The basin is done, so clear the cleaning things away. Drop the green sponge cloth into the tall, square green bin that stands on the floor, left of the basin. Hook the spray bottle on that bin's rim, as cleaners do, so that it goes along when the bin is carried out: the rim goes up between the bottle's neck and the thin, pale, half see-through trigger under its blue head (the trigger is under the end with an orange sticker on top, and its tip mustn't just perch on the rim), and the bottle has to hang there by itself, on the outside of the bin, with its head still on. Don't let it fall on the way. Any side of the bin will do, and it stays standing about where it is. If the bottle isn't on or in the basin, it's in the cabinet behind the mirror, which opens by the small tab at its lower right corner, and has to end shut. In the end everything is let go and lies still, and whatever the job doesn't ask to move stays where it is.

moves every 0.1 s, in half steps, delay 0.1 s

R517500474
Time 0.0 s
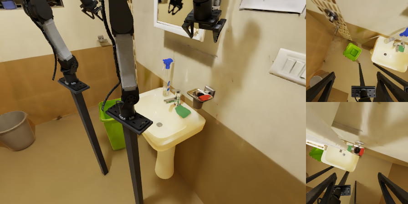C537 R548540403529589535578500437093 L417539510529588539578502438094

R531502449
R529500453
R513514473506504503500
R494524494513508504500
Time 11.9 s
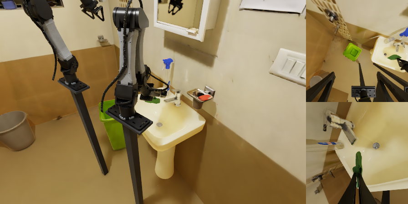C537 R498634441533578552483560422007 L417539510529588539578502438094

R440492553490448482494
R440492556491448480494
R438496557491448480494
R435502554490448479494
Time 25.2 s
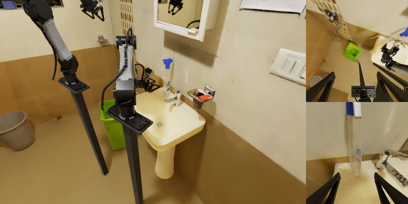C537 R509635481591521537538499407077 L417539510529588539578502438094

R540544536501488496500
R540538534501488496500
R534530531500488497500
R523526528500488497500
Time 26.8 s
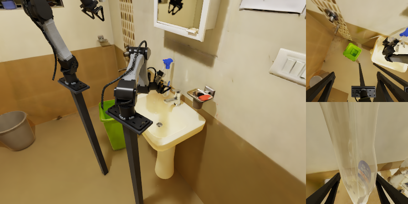C537 R528642490591517538538501408068 L417539510529588539578502438094

R493528501493490501460
R493528501493492501460
R492528500493492501460
R493526499494492500460
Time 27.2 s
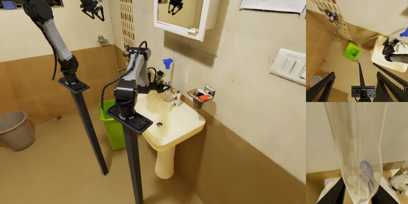C537 R528643491591517538539501408046 L417539510529588539578502438094

R493526499493494501490
R493526499493494501490
R494526497492496503490
R494526497492496503490
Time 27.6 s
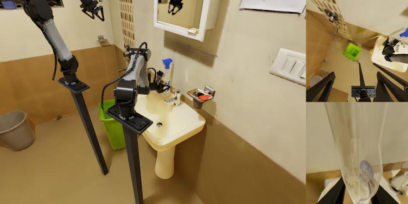C537 R528642491591515539540501408046 L417539510529588539578502438094

R494526497490496504490
R494526497490496504490
R494526497490496504490
R494526497490496504490
R494524497490496504490
R494524497492496506490
R494526497490496504490
R494526497490496504490
R494524497490496504490
R491500494493496504490 L507510501499512504500
R486476494493496504490 L514520503500524508500
R470454488490496504490 L520530505499534513500
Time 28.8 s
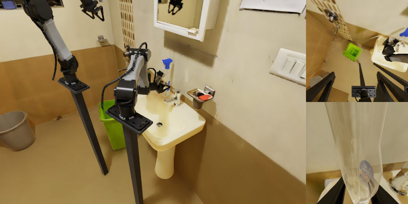C537 R528643491590515540541501409046 L417539510529588539577503436094

R459432482492498503490 L523538505497540514500
R463430489 L523530505496534510500
R453424510507492499490 L525530503497536509494
R448418527516484498490 L527530501499538510494
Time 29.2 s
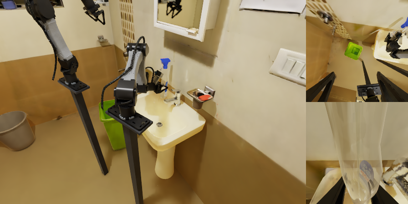C537 R522642486587524542546491411046 L419544511528590533566507426092

R437420542518472501490 L530534501497544511494
R427420557520462503490 L531538503496546513500
R421422569521456504490 L530540504496546513500
R419422571521454504490 L530538501499548513500
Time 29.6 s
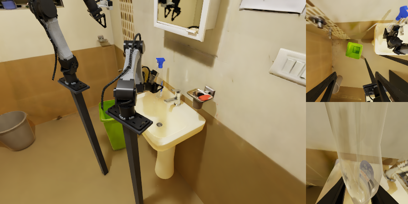C537 R513642488579529554559489420046 L422548512527592527551510415086

R417422573523452505490 L528536500499548513500
R414422573523450505490 L528538500496548513500
R413424571521448504490 L530540501496548513494
R410424571521448504490 L530538501496548513494
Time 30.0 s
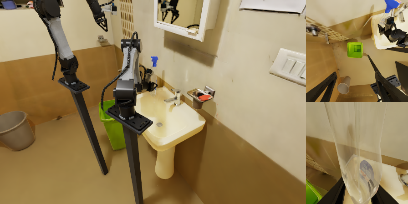C537 R502642494563533570576492436046 L426554513525594521530513406084

R407426569521446504490 L528534500496548513494
R402428566521444504490 L527532501497546511500
R389430570524438510490 L527530501497546511500
R366432579526428514490 L525528503499546513500
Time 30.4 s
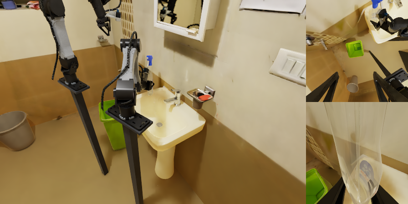C537 R496642497552535578585489449046 L429560513522597513508511401078

R371432577527432518490 L518516501500534508500
R375432573528438522490 L511508500500522506500
R376432572530442527490 L504500499500512503500
R378432570530444527490 L503496500499506501500
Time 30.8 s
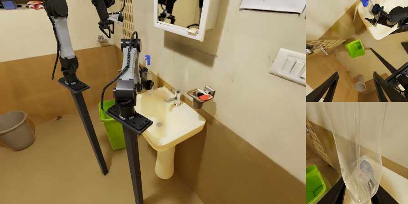C537 R495642498548535580588484454046 L432563514520598509493511401078

R378432570531444528490 L501498499
R378432570531444528490 L503500497
R379432569530446529490 L501502496
R379432569530446529490 L501502496
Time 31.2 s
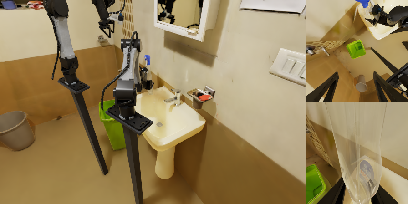C537 R495642498548535581588483455046 L432563514520597510491512401078

R379432569530446529490 L499500496
R379432569530446529490 L499500496
R379432569530446529490
R379432569530446529490
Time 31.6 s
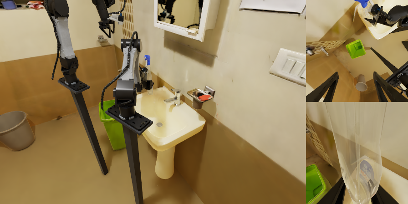C537 R495642498548535581588483455046 L432563514520598509491511401078

R379432569530446529490
R500500500500500500490
hold
R494498503
R493496504
R493468501503492503490 L501502499501506501485
R492438500503484503490 L503502497501510501485
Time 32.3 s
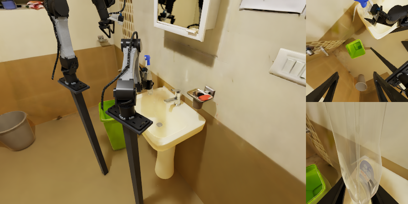C537 R495642498547535581588483456046 L432563514519598509491511401074

R490426499503482503490 L503502497501512501492
R489398506508480500490 L504504499503514503500
R493368518517480497490 L504506499503518503500
R500368528523486497490 L503504497503514503500
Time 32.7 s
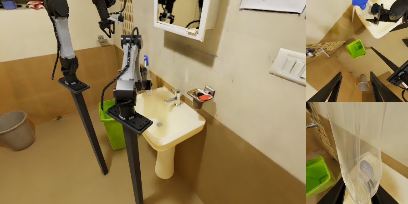C537 R492642494536544582593484467046 L433563513519598508485511402063

R488364544530480496490 L501504499503516503500
R474374550530474496490 L501506499503518503500
R455390551528464497490 L503506497503520506500
R442394558530460498490 L504508496503522506500
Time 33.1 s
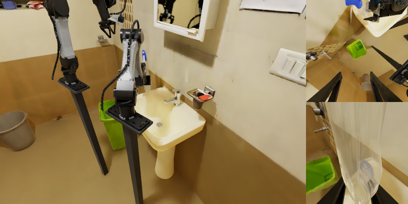C537 R488634496525543587597486479046 L434563513519598508477512403063

R433396566533456498490 L504508496503522506500
R428394573534454497490 L501506499504522504500
R424396574537452497490 L501506499504522504500
R419404569537452497490 L501506499504524507500
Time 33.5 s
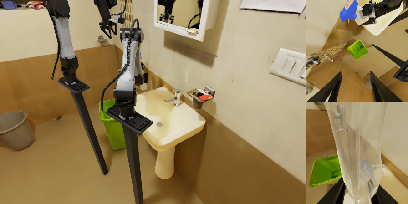C537 R479632501503542591600490501046 L435564512519598507467513406063

R413418560535450498490 L501508499504524507500
R407434552531450500490 L501508499504524507500
R404450543528448500490 L500506497506522506500
R404454540528448500490 L500506497506522506500
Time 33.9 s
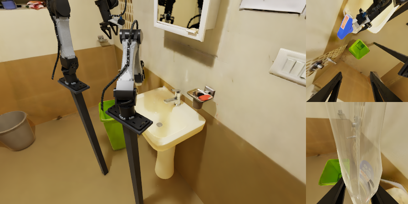C537 R467629508479535591597492525046 L436565512518598506456514411063

R410452540530452498490 L500506497503522506500
R420450536530458498490 L499508499503520506500
R432446532527464498490 L499508499503516506500
R454442527525476497490 L497506500501512504500
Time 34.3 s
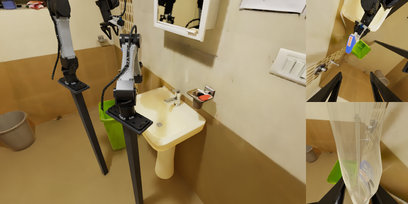C537 R454631511458531585588494546046 L437565511517598506448514416063

R462444527525480497490 L497504500501510504500
R466446526524484498490 L497504500501508504500
R466448526524484498490 L496504499501508504500
R468448524524486498490 L496504499503506503500
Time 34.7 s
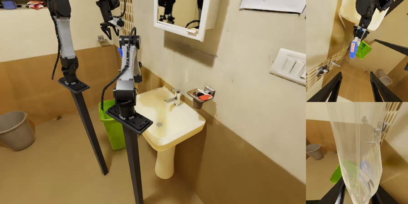C537 R449632512448530580583494556046 L437566511517598506443514419063

R471444527524488498490 L496504499503506503500
R473444527524488498490 L496504499501506504500
R473444527524490498490 L496504499501506504500
R476444527524490498490 L496504499501504504500
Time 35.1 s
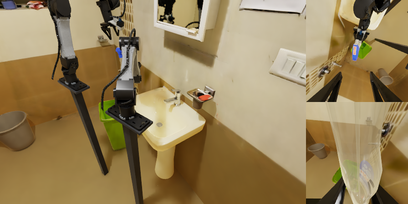C537 R446632513443529577579494561046 L437566511517598506441515421063

R482446524523494497490 L496504499
R486444523523496497490 L497504497
R492444523523498497490 L499504499
R492442523524500498490 L500504497
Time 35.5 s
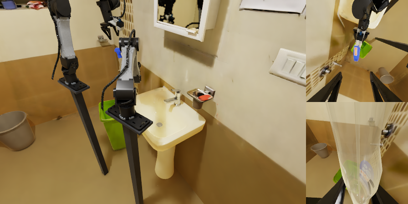C537 R444633513440528575577494564046 L437566511515599507440515422063

R493442524524500498490
R493442524524500498490
R495442526523500497490
R497448520520502497490
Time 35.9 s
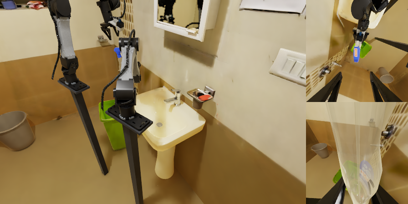C537 R443632514439527575576493564046 L437566511515599506439514422063

R500458514516502498490
R503466511511502500490
R504472510508504500490
R504478510
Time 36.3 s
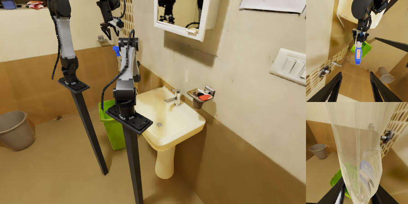C537 R442628515439523576576488564046 L437566511515599506439514422063

R504482507
R503490503
hold
R500506497
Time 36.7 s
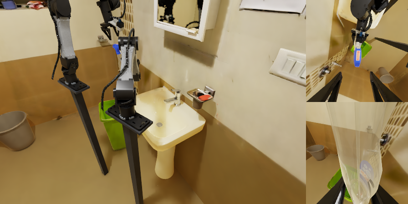C537 R443625516440520578577486563046 L437566511515599506439514422063

R500508497
R500508497
R500508497
R500508497
R500506497
R500508497
R500506497
R500506497
R500506497 L503528503503506500500
R500506497 L507552504504510501500
R500506497 L509550506504510501500
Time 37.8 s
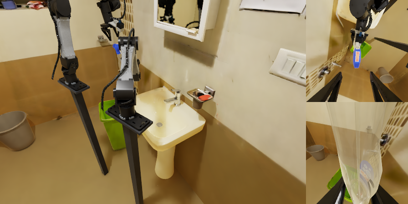C537 R443625516440520578577486562046 L436569510514599504439512422063

R500506497 L514534514510508496500
R500506497 L516524521511506494500
R500504497 L513528518510506496500
L513516515510504496500
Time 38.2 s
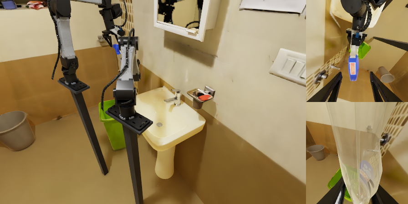C537 R443625516440521578577486563046 L437578510512599503436510424063

L511514514508504494500
L510514513507502496500
L509514511506502497500
L509512511506502497500
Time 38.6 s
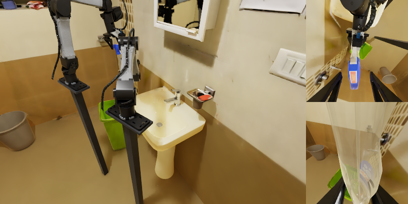C537 R443626516440521578577486563046 L438581510513599505435512425063

L509512511506502497500
L507516510
L507514510
L507508510504500499460
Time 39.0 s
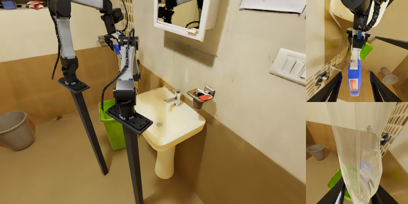C537 R443626516440521578577486563046 L438584511514599505435513425063

L506502508504500499460
L504502507504500499460
L503502506503500500475
L501502507503500500476
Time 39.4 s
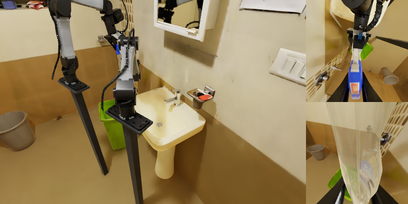C537 R443626516441521578577487563046 L439584511514599506435514425025

L501500507503500500476
L503500506503500500476
L503500506
L501500504
L501500504
L501500504
L501500504
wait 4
R499496501
hold
hold
R499496501
R499496501501498501540
R499496501501498501540
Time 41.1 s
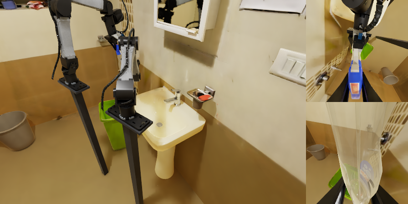C537 R443626516441522578577487563049 L439585511514599506435514425025

R499498501500498500540
R501506501496500499509 L500492497
R503510500494500500505 L499490493
R501512499 L499490493
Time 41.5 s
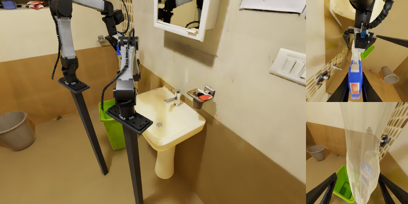C537 R443624516440519578576486563092 L439586513513599508435514425025

R501512499494500500500 L499490493
R501512499494502500500 L499490493
R508508491 L494492500
R514504486 L490494507
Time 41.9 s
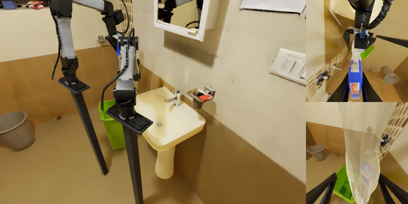C537 R443625516440520577576486563092 L439586512513599507435514425025

R528498466 L480492523
R538492447 L469490537
R553478437 L449510537499494499490
R559464437507500499500 L439536527497488500490
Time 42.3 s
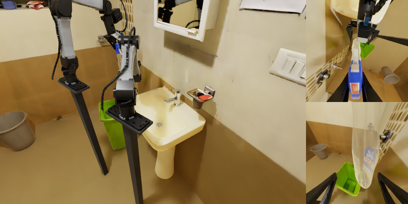C537 R446627510440524576577490564092 L436584516514599508436515425025

R548462449511498497500 L445548510493488501490
R525468469513496496500 L445558502493486501490
R507478484513496496500 L446558503497482500490
R499486490508496497500 L442564505499478499490
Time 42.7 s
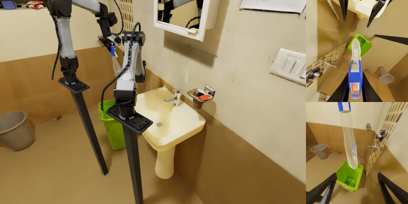C537 R453623504441523577578490562092 L426591518511599506442511420025

R499490490507498499500 L458546503501484499490
R500490492506498497500 L459546507503482497490
R499492493506498497500 L455550509503480497490
R500492494506498497500 L439562508501474499490
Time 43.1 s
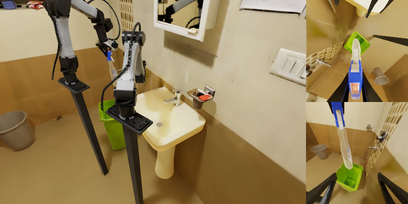C537 R453623503440522577577489563092 L418599518510599505449510415025

R500492497 L455548503500480500490
R500494500 L456548505500482500490
L453554507501480501490
L436570505499474501490
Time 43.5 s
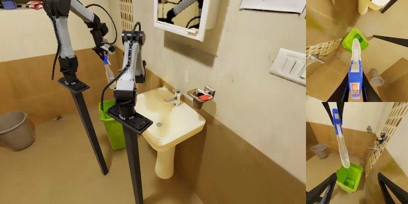C537 R453622502439521577576487564092 L411606518510599506458510410025

L450558499497480503490
L452562498494480503490
L448568499496480504490
L433582496493474504490
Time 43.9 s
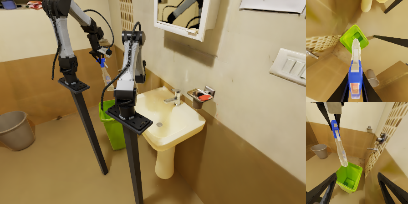C537 R453622502439521577576487564092 L403612519509599507467510406025

L446566492493480504490
L449564495496480504490
L446566498496480504490
L432580495494476506490
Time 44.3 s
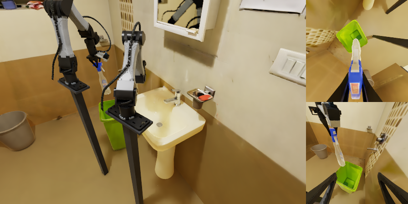C537 R453622502439521577576487564092 L395620520508599507477508403025

L446566489493480504490
L448566485493482504490
L446566489496480504490
L432580489493476504490
